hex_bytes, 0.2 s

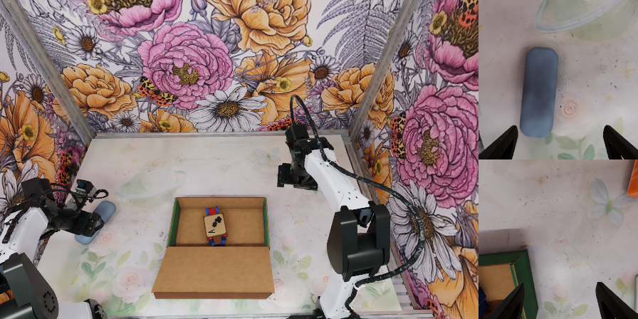R 174 742 503, 2 97 24, 99 1 -12, 72. L -470 787 402, 11 90 42, 96 1 -28, 84. Camera 897, 0 77 63, 100 0 0

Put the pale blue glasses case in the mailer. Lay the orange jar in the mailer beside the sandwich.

8D88CF84F80B8598212717D07588778637F3865147
